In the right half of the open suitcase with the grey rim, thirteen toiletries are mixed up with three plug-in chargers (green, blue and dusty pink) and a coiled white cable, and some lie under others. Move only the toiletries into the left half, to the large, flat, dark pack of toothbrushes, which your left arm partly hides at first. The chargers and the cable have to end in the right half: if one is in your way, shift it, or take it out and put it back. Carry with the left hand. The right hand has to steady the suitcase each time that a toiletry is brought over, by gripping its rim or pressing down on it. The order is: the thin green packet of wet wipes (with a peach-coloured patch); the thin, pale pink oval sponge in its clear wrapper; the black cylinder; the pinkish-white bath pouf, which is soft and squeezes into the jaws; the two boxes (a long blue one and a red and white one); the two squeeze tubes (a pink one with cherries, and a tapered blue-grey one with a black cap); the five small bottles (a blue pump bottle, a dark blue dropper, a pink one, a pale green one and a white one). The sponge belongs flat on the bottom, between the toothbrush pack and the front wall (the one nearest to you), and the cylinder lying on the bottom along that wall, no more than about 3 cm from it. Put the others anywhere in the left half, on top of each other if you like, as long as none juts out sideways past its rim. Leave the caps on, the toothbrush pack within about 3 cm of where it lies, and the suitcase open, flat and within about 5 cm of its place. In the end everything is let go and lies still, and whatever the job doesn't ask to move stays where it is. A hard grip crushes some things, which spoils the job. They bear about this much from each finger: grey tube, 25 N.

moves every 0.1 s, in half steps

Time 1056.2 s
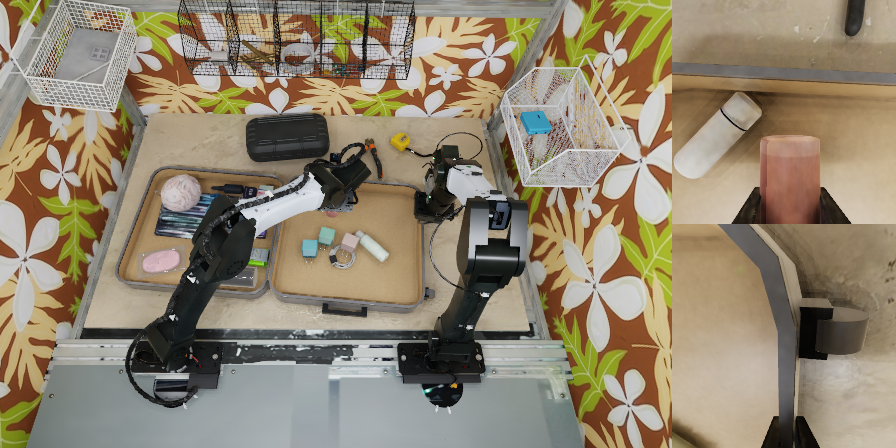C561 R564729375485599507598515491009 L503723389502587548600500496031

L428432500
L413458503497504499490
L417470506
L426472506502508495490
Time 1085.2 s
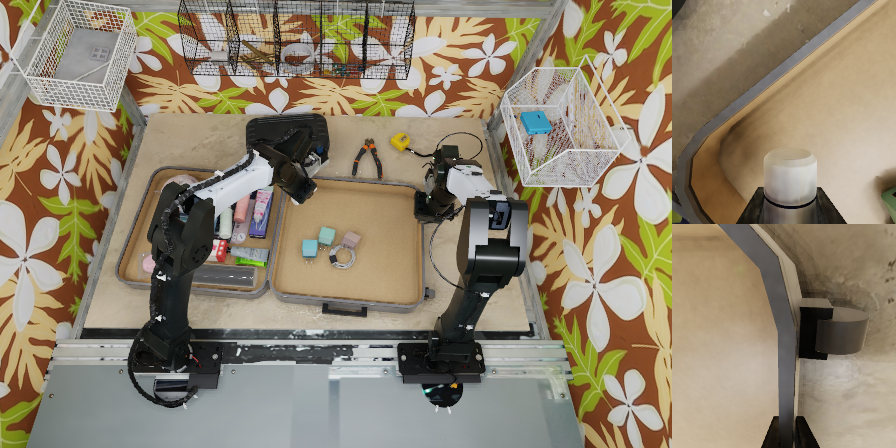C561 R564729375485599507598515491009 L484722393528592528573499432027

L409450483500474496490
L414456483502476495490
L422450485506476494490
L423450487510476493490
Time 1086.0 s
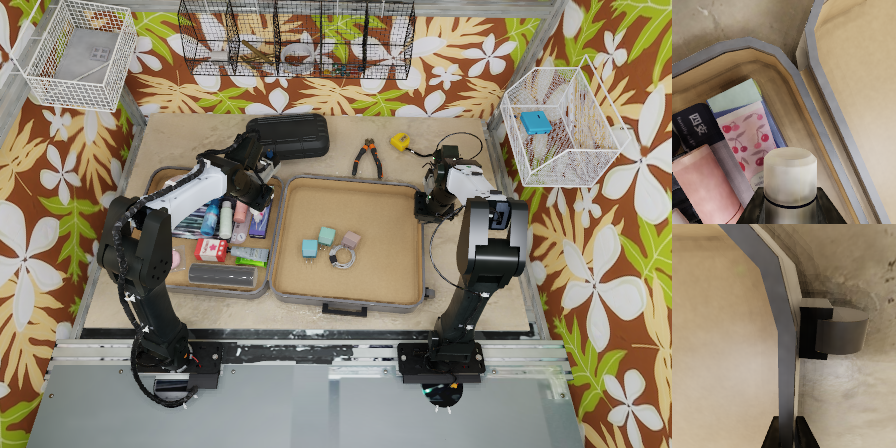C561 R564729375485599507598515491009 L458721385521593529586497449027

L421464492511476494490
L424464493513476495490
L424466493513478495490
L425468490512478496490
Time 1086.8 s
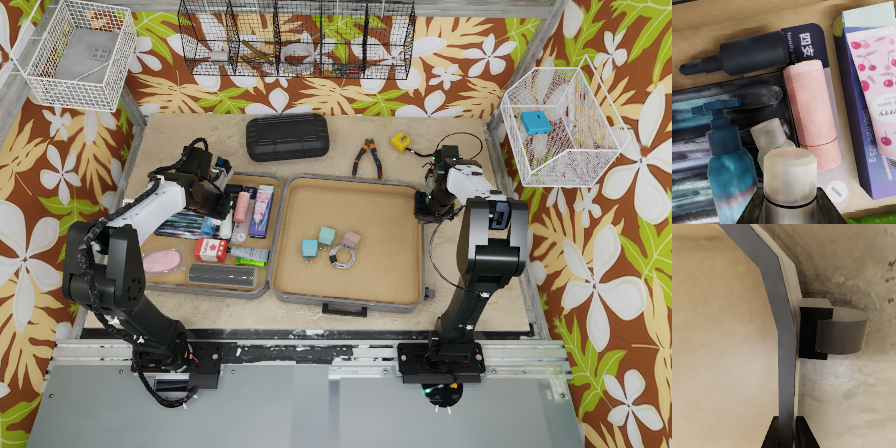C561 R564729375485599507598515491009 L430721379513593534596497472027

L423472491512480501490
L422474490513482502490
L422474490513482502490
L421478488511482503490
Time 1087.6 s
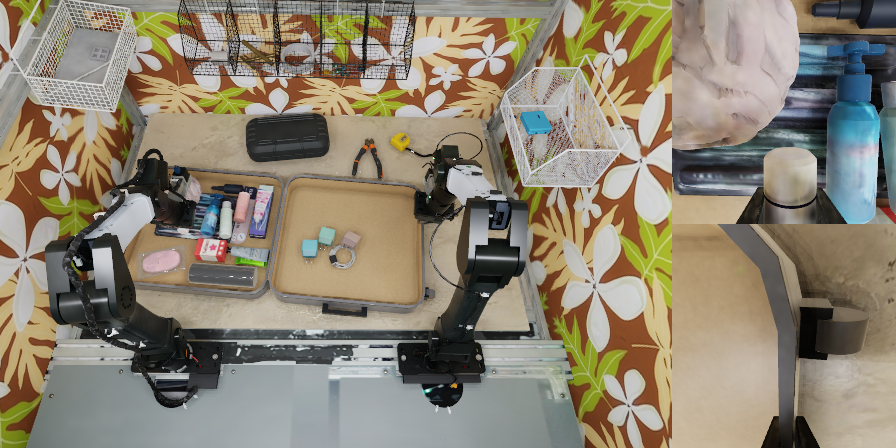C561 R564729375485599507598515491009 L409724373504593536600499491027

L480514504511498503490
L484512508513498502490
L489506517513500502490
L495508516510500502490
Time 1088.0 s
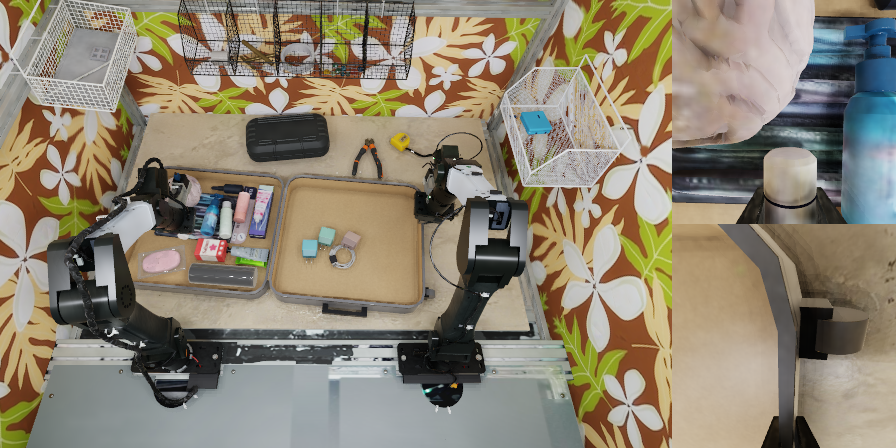C561 R564729375485599507598515491009 L407728372503592538600500491027

L497508515507500501490
L498508513507500501490
L498506510507500501490
L498506510506500499490
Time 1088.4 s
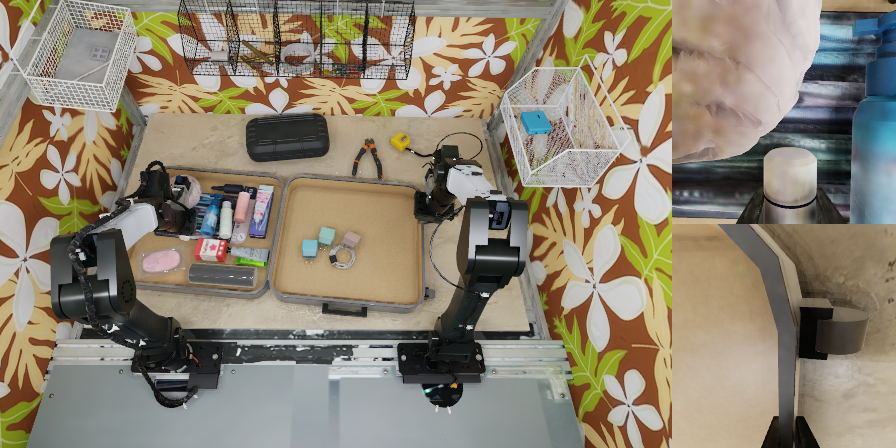C561 R564729375485599507598515491009 L407731373503592539600500491027

L498504510506500499490
L499500512506500499490
L500494509
L499492507
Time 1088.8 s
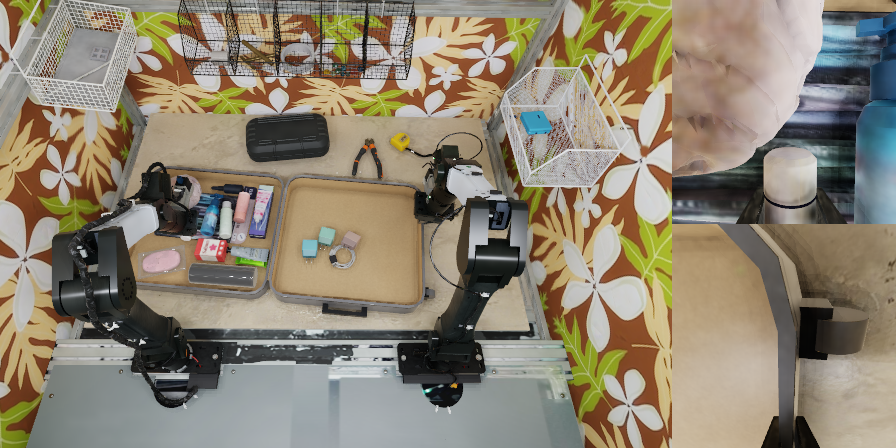C561 R564729375485599507598515491009 L407733374504592539600500491028

L498492505
L500492504
L500492504
L499494503
L499494503
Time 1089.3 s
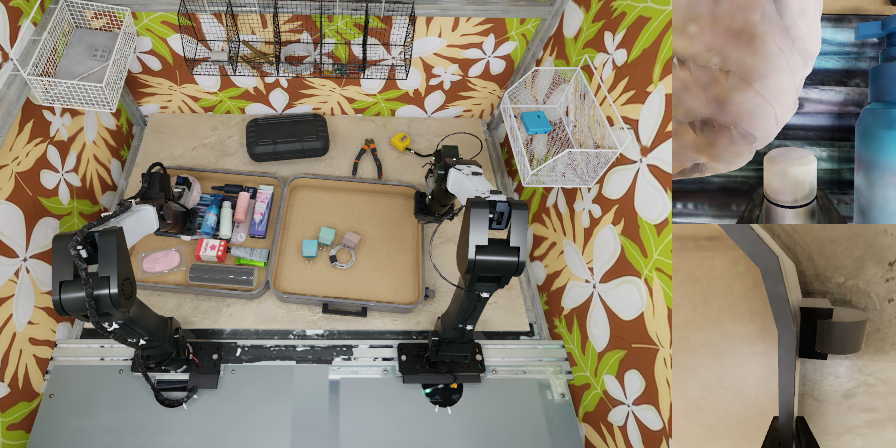C561 R564729375485599507598515491009 L407733374504592540600500491028

L499494503
L499492503
L499492503
L498494501
L498494501
L498494501
L498494501
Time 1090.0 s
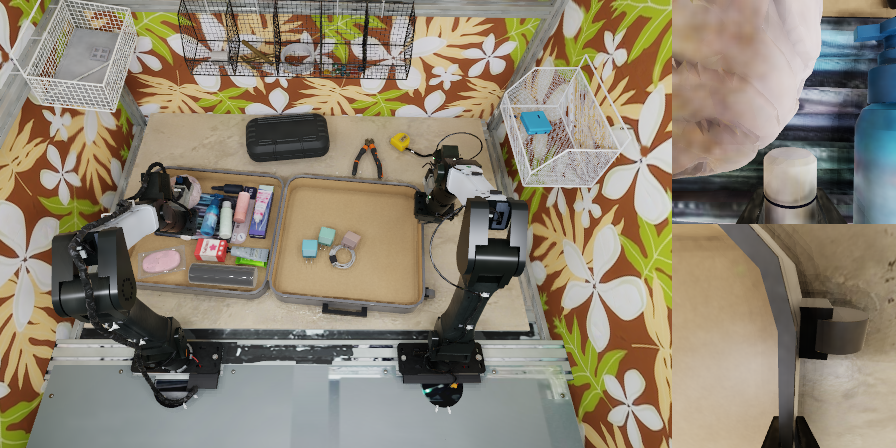C561 R564729375485599507598515491009 L407732374504591541600500491028

hold
hold
hold
hold
R500500500500500500525 L500500500500500500516
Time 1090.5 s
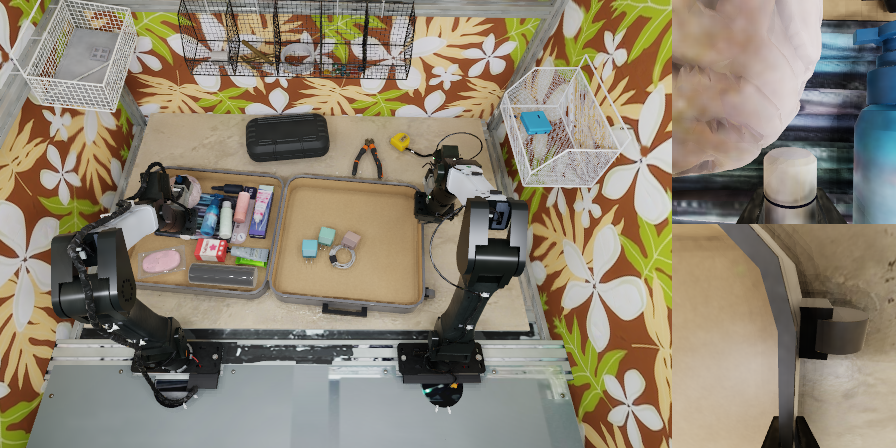C561 R564729375485599507598515491009 L407732374504591541600500491028

R500500500500500500525 L500500500500500500516
R500500500500500500515 L500500500500500500515
hold
hold
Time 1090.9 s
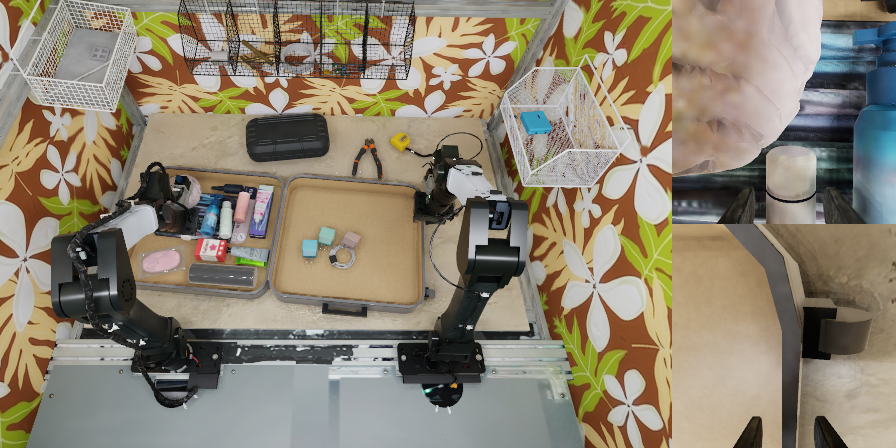C561 R564729375484599507598516492033 L407732374504591541600500491043

hold
R502480499 L499480494
R502460499 L501458488
R504436498 L500434482
R507414501 L500420479
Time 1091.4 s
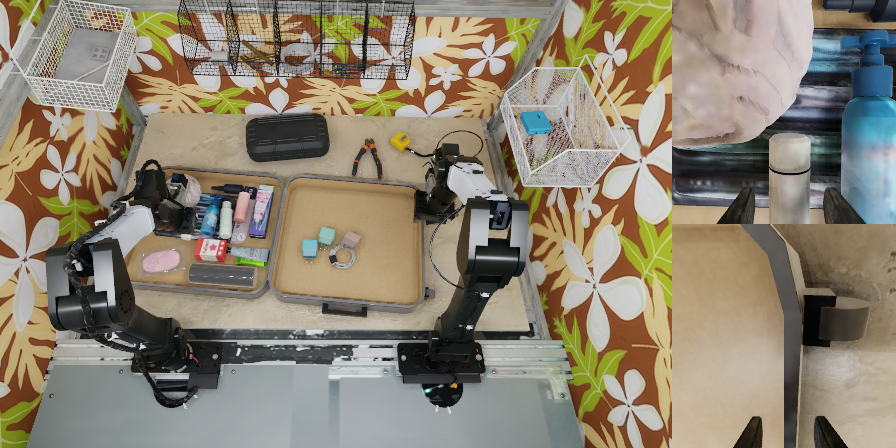C561 R564726375484599505598516491033 L407725373504590543600500492043

R515408490 L501416477
R523406474 L504422469493502499500
R526410459 L507428462491502500500
R528414455 L508430460488502499500
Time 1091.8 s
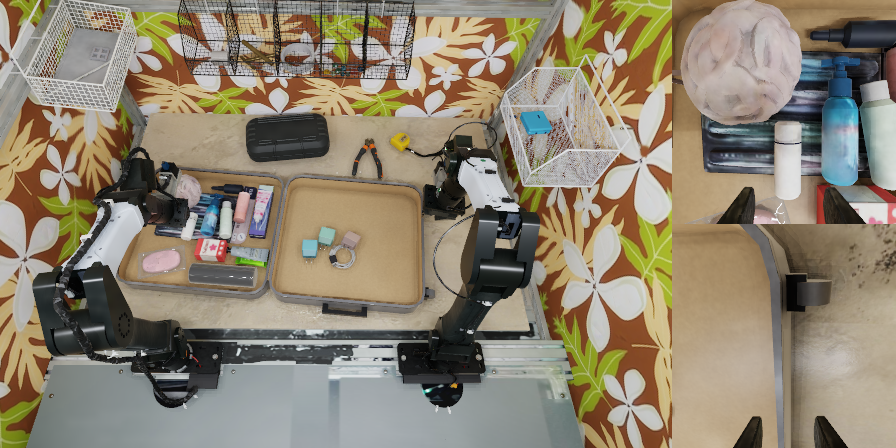C561 R567716371485599506598516489033 L407711371503589545600500492043

R518434470 L507454467488502499500
R509454484504496500500 L506478477491502500500
R500468496504496500500 L504500482491502500500
R498474501506496499500 L502504487491502500500
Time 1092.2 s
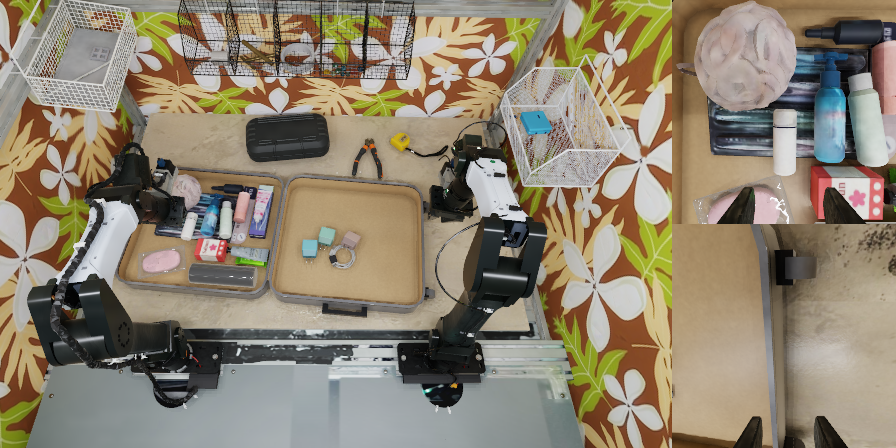C561 R569712368485599505598516489033 L407707368504590543600500492043

R499474503506496499500 L502502492494502501500
R500474504509496500500 L502500495
R500476504509498500500
R500480504506498499500 L499498503
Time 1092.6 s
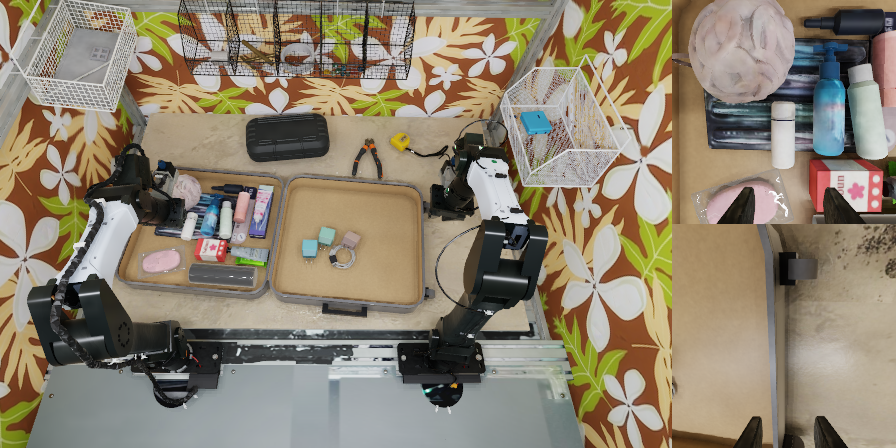C561 R569710368485599507598516491033 L408707367504591541600500492043

R500488504 L500498504
L500500504
R499504498
R499506498 L496504502
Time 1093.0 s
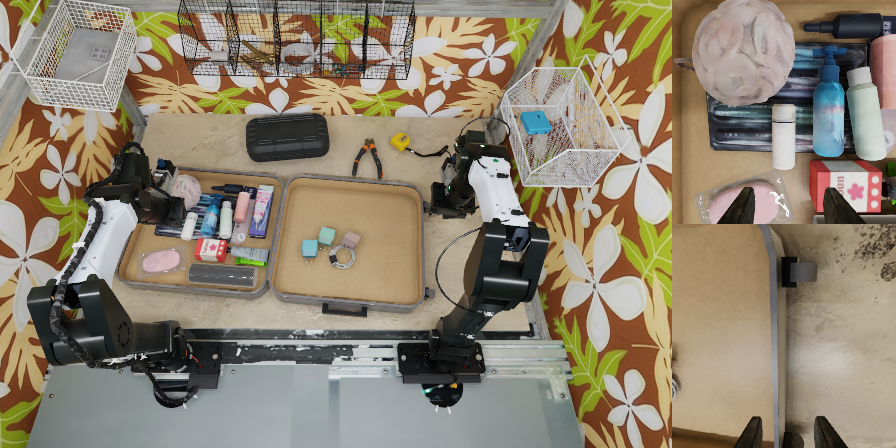C561 R569708368485599508598516492033 L408706367504591542600500491043

R499506498 L496504502
R499506498 L498504501
R499506498
R499506498
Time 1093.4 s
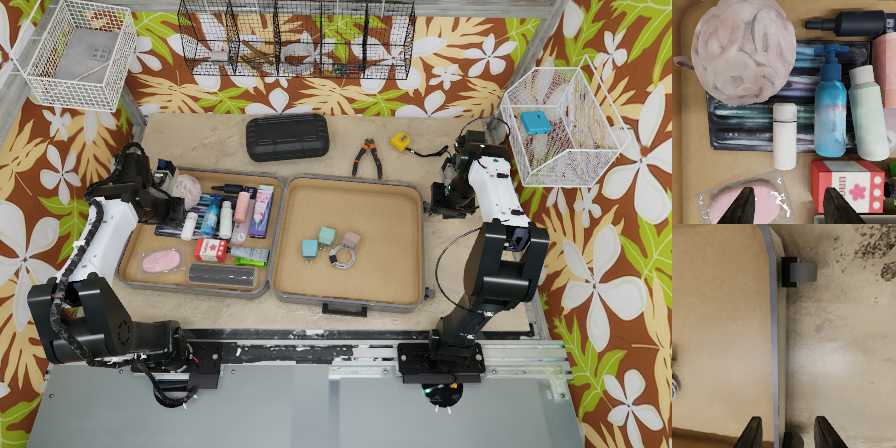C561 R569708368485599507598516491033 L407707367503591541600500492043

R499506498
R501506497
R502506499
R502506499
R499504498
R499506498
R500504500
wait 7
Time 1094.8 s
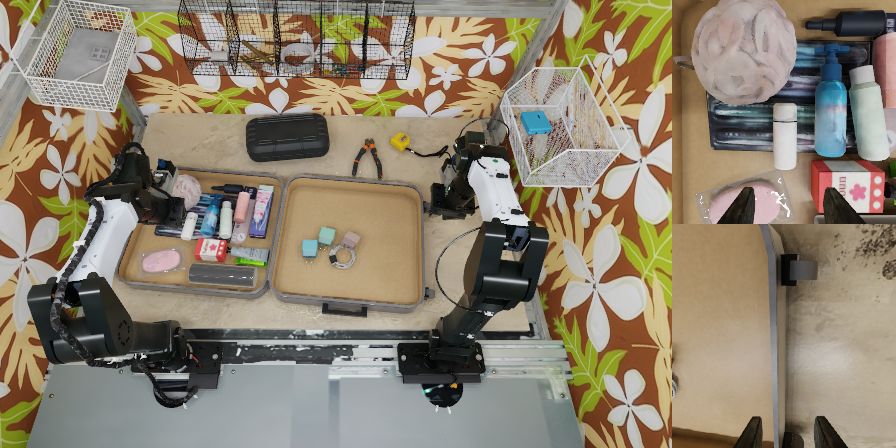C561 R569709368485599507598516491033 L407707367503591541600500492043

hold
hold
hold
hold
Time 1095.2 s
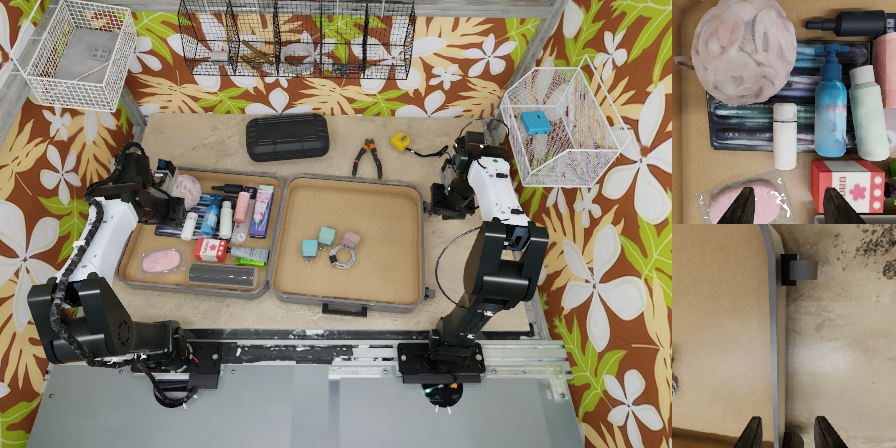C561 R569709368485599507598516491033 L407707367503591541600500492043

hold
hold
hold
hold
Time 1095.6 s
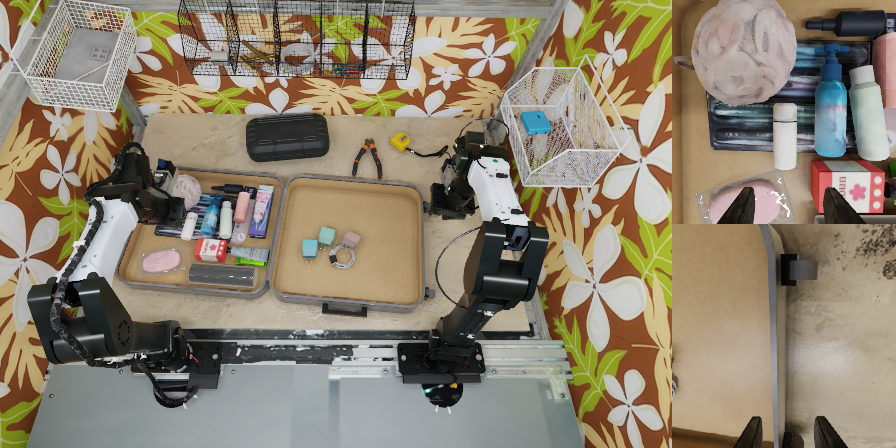C561 R569709368485599507598516491033 L407707367503591541600500492043

done
